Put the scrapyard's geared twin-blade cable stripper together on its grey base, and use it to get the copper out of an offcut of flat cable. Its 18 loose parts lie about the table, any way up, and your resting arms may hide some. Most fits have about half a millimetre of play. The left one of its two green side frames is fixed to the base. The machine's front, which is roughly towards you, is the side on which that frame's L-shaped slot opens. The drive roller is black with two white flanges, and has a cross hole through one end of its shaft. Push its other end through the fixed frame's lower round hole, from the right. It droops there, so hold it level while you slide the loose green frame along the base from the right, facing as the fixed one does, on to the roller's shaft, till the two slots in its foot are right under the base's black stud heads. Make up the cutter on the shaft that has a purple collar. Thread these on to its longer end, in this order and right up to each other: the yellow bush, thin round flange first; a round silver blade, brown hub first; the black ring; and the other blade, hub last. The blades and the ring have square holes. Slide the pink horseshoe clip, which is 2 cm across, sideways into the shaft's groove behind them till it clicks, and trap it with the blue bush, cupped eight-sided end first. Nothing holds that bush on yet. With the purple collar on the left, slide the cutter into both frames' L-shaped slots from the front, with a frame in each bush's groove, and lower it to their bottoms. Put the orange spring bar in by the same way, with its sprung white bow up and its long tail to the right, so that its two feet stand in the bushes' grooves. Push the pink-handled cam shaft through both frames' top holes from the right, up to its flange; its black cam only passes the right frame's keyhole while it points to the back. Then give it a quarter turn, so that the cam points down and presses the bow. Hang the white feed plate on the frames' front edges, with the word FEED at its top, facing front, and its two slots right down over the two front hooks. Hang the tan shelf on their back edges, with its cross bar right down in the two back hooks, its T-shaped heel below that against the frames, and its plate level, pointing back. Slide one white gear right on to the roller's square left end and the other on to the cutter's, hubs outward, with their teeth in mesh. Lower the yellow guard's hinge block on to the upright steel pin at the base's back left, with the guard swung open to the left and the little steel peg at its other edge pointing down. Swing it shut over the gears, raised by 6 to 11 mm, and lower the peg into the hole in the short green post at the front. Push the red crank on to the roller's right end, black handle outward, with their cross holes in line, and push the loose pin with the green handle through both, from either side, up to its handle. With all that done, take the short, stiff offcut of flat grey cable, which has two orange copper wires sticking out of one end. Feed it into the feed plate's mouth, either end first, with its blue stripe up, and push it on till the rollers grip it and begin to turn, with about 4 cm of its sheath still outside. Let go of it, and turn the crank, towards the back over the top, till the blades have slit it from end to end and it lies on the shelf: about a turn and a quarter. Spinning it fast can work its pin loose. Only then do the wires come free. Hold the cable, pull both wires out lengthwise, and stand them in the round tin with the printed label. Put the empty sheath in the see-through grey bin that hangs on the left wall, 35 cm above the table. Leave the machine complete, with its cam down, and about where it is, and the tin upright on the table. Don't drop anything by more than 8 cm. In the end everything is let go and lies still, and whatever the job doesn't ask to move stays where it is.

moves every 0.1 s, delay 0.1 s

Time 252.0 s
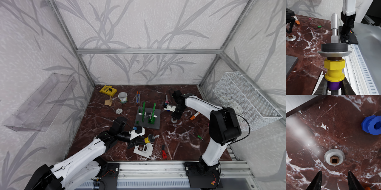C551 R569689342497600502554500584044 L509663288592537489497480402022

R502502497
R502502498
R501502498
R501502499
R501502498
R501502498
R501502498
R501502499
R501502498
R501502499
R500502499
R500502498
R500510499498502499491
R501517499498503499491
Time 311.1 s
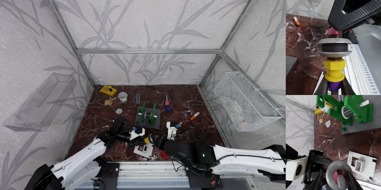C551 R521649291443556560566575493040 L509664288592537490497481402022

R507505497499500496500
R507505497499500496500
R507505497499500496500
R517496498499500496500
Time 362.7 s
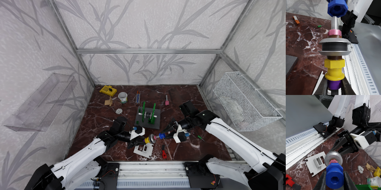C551 R532643291413538469451446569029 L509664288592537489496480402022

R498507502
R498507502
R498507502
R498507502
R498507502
R498506501
R499505501
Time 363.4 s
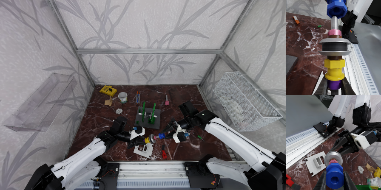C551 R531644291414539468451447569029 L509664288592537489496480402022

R500503501
R500503500
R500503500
R500502500
R500503500
R501503500
R501502500
R501502500
R500502500
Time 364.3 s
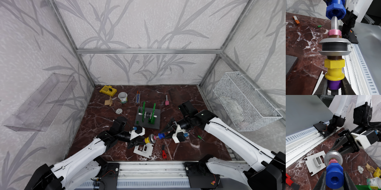C551 R531644291414540469450446568029 L509664288592537489496480402022

R500502500
R500502500
R500502500
R500502500
R500503500
R500502500
R501502500
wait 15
R500502499
R499503499
R499504499
R499504500499500499490
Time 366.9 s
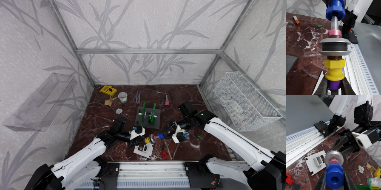C551 R531645291414540468450447568029 L509664288592537489496480402022

R499502500
hold
hold
hold
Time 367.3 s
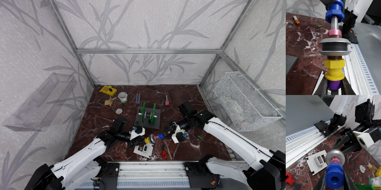C551 R531645291414541468450448569029 L509664288592537489496480402022

hold
hold
hold
hold
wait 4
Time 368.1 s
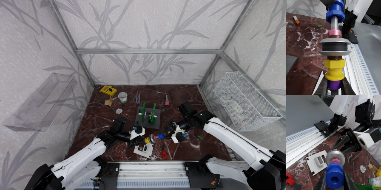C551 R531645291414541468450448569029 L509664288592537489496480402022

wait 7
R496503500
R492506499
R492506499
R493508500497504501490
R493506499494506502490
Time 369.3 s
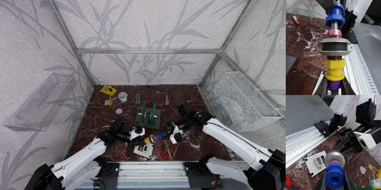C551 R529647291414541468450448569029 L509664288592537489496480402022

R493506499497505500490
R492504500500503498490
R494503500
R495504500502499500490
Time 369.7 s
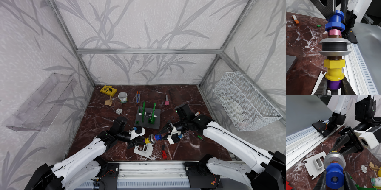C551 R526648290414541471451450571029 L509664288592537488496479402022

R495505500502496501490
R495505500502496502490
R497504500502497502490
R498501499502498502490 L501498500
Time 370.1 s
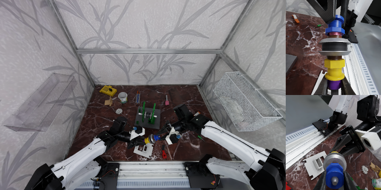C551 R526650291414542469450449570029 L509664288592538489497479402022

R498500499502498502490 L501498500
R498500499501498502490 L501498500
R498500499501498502490 L501498500
R498500499501498502490 L501498500
R498500499502498502490 L501498500
R498500499501498502490 L501498500
L501498501
L501498501
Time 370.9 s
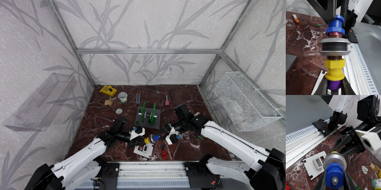C551 R526650291414542469450449570029 L509664288592538489497479402022

L501498501
L501498501
L501498501
R499500499500499500532 L501498501
R500501500499500499532 L501498501
R500500500499501499520
L499502499
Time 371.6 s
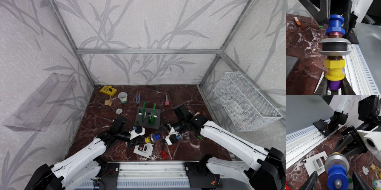C551 R525650290415542469449449570059 L510663289593537490496482402022

L499503498
L499503498
L499503498
L499503499
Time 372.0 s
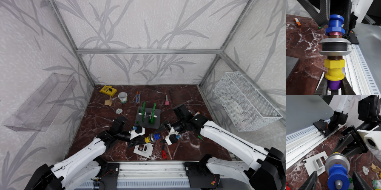C551 R525650290415542469450450570059 L510663289593537490497482402022

L499503499
L499503498
L499503498
L499503499
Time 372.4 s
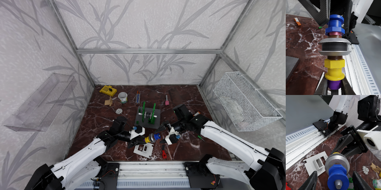C551 R525650290415542469450450570059 L510663289593537490497481402022

L499503498
L499503498
L499503498
R509494501 L499503498
R517488502 L499503498
R521483502 L499503498
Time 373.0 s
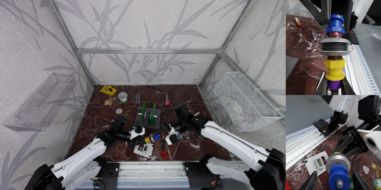C551 R528648292415543471450450571059 L510663289593537490497481402022

R522480500 L499503498
R515487494499497502500 L499503498
R509493491497496502500 L499503498
R504497491497496502500 L499502499
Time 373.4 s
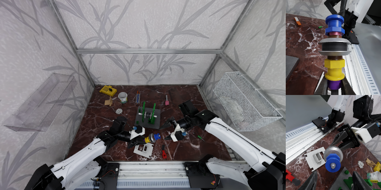C551 R532645293415544472450449570059 L509663289592537490497481402022

R502496494498497502500
R501496497498498503500
R500495498498499503500
R500496498498499503500
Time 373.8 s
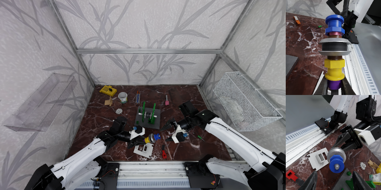C551 R532645292415544471449449570059 L509664289592537490497480402022

R500496499498499503500
R500496499498499503500
R500496498498499503500
R500496498498499503500
R500496498498499503500
R500496498498499503500
R500496498498499503500
R500497498
R500498499
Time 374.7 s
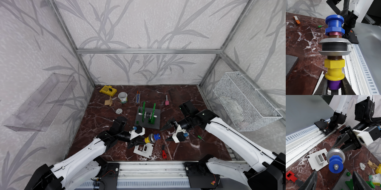C551 R532644292415542470450449570059 L509664289592537490497480402022

hold
hold
hold
hold
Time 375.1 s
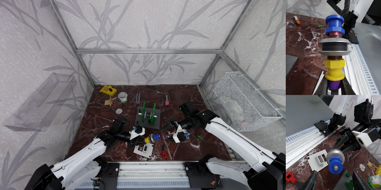C551 R533644291414542470450448570059 L509664289592537490497480402022

R501511514507504496500
R503521528514508492500
R507531546522515487500
R510538559527520484500
R515535568529525483500
R518527574532528484500
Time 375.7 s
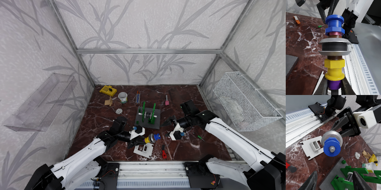C551 R535653304417555491453441565059 L509664289592537490497480402022

R522515576532530487500
R524507575531531489500
R524500567527529491500 L500501507506499501490
R522495558524526493500 L499502514512497503490
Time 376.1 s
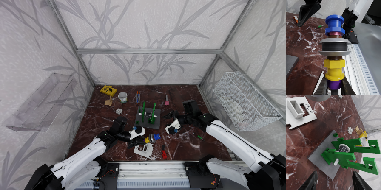C551 R541658322427563526461429559059 L509664289592537490497480402022

R516493541518519496500 L499502520518496505490
R511493527512513498500 L499502525521495506490
R507494518508509499500 L499499528523495507490
R505495513506507500500 L498497530524495507490
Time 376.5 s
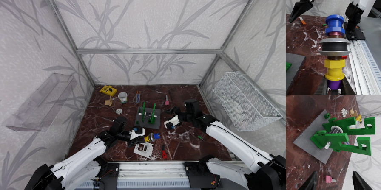C551 R544657329433561541465424555059 L509666293590543498500495400022

R504496510505506500500 L497495531525495508490
R504496509505505500500 L496495531525495509490
R504497508504505500500 L495495532524494510490
R504497508504505500500 L494494532524494510490
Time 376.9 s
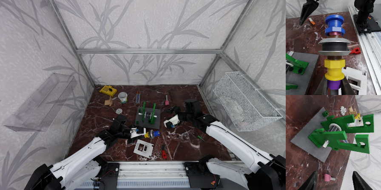C551 R544657330433561542465424555059 L508666299587548511503517401022

R504497508504505500500 L493493532524495510490
R504497508504505500500 L492493532524495511490
R504497508504505500500 L492491532523495511490
R504497508504505500500 L490490533523494512490
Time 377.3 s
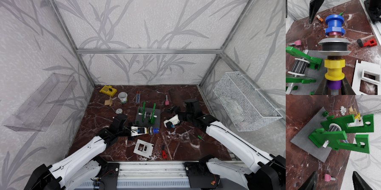C551 R544657330433561543466424555059 L506666306582553524503537407022

R503497506504504500500 L489489533523494512490
R502498505503502500500 L488489533523494513490
R501499503 L487488533522494513490
L487487533522494514490
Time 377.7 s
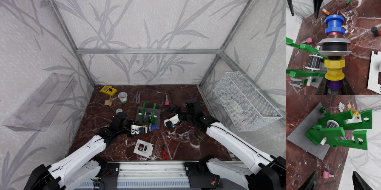C551 R545656332435559547467422553059 L503665313575556536500554416022

L489486532519494513490
L491486531516495512490
L494487529511496511490
L496488528508497511490
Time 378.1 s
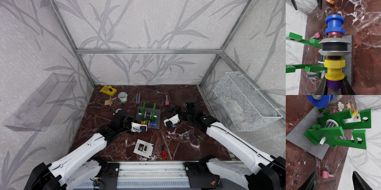C551 R545656332435559547468422553059 L502663319567559545494565424022

L497489528506497510490
L498489527506497510490
L497492520505497507490
L496493514504497504490
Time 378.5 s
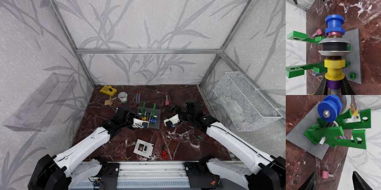C551 R545656332435559547468422553059 L502662325561563547488567427022

L496494510503497502490
L497493509503497501490
L497492509503497501490
L498492510503497501490
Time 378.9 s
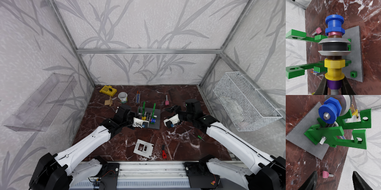C551 R545656332435559547468422553059 L502663325560564547487567427022

L498491510503497500490
L498491510503497500490
L499490510503497500490
L499490510503497500490
L499490510503497500490
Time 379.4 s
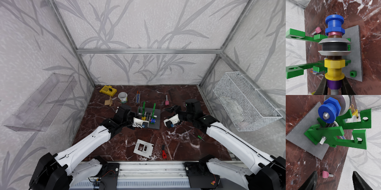C551 R545656332435559547467422553059 L501663325560564547487566426022

L499491510504497500490
L499491510503497500490
L499492508503498500490
L499492507503498499490
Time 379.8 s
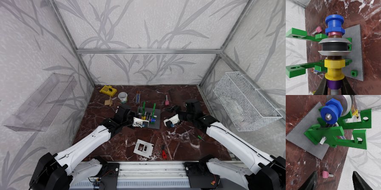C551 R545656332435559547467422553059 L501662326560564548487567427022

L499493507503498499490
L499494506503498499490
L499494506502498499490
L499494506502498499490
L499494506503498499490
L499494506503498499490
L499494506502498499490
L499494506502498499490
L499494507503498499490
L499494506503498499490
L499494506502498499490
L499494506502498499490
L499494506502498499490
L499494506503498499490
L499494507503498499490
L499494506502498499490
L499494506502498499490
L500494506
L500494506
L500494505
L500494505
L500494505
L500494505
L500494505
L500494505
L500495504
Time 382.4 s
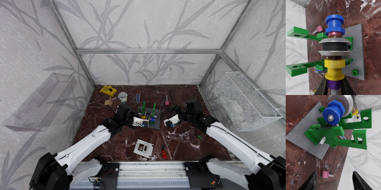C551 R545656332435559547467422553059 L501661327559564550488568427022

L500496503
L500497502
L501497502
L501497502
L501498502
L501498502
L501498502
L500498502
L501498502
L501498502
L501498502
L501498501
hold
hold
L501499501
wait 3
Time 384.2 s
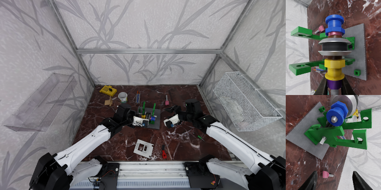C551 R545656332435559547467422553059 L501660328559563550488568428022

hold
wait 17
L499500502
L499499504501500500490
L499499506
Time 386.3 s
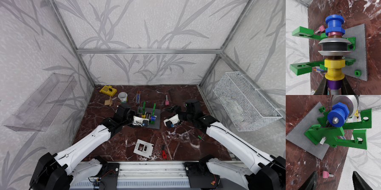C551 R545656332435559547467422553059 L501661328559563550489568428022

L499497508
L499495509503501500490
L500493509503501499490
L500492508504502499490
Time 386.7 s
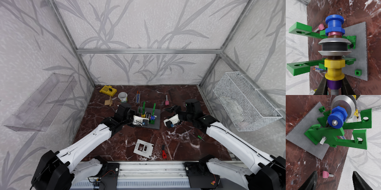C551 R545656332435559547467422553059 L501662330558564551489568427022

L501492508504502499490
L501493506503502499490
L502493504503503499490
L502493503502503499490
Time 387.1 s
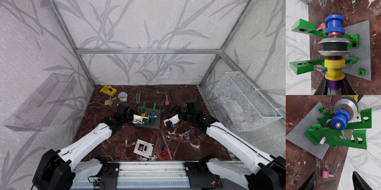C551 R545656332435559547467422553059 L500661331558563552490569428022

L502493502502503499490
L502494501502502499490
L502495500502502499490
L502495500
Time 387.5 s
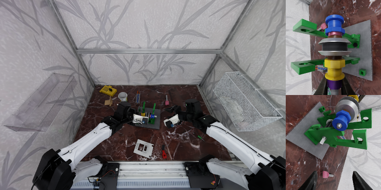C551 R545656332435559547467422553059 L501661332558562553490569429022

L502495500
L501496500
L501496500
L501496500
L501496500
L501496500
L501496500
L501496500
L501496500
L501497500
L501497500
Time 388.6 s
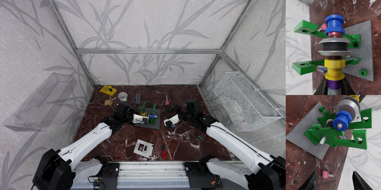C551 R545656332435559547467422553059 L501660332559562552489570429022

L501497500
L500497500
L500497500
L500498500
L500498500
L500497500
L500497500
L500498500
L500498500
L500498500
L500497500
L500498500
L500498500
L500498500
L499497495
L498497492
L498497489
L498500489
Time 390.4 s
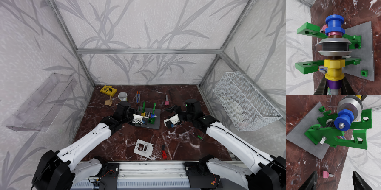C551 R545656332435559547467422553059 L501658331560559554490572431022

L498506493
L498511497496499502490
L499512501496499502490
L499512503496499502490
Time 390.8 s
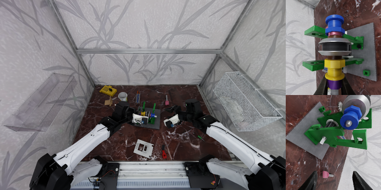C551 R545656332435559547467422553059 L501657331560559554490573432022

L500511502496500502490
L500507501
L500504501
L500504500
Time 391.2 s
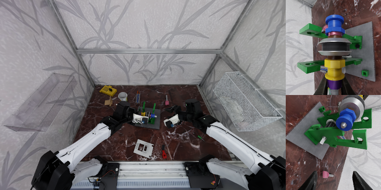C551 R545656332435559547467422553059 L501658332560560553490572431022

L500505500
L500505500
L500505500
L500504500
L500504500
L499504499
L499504499
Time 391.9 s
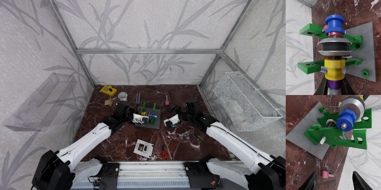C551 R545656332435559547467422553059 L501658332560560553490571431022

L499504499
L499504499
L499504499
L499504499
L499504499
L499503499
L499503499
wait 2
